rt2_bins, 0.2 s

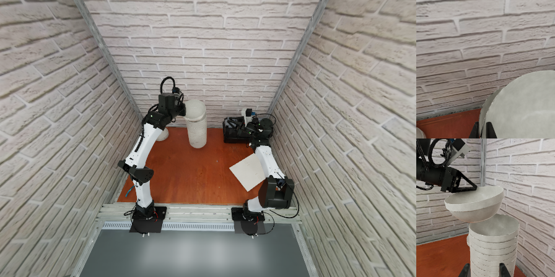R 402 -176 425, 45 89 11, 89 -45 5, 23. L 504 112 449, 93 -18 -32, -19 -98 0, 5. Camera -112 -50 877, 64 0 -77, 1 -100 1

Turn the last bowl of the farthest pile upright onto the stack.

0 127 128 129 128 127 128 191 127 128 129 128 127 128 255
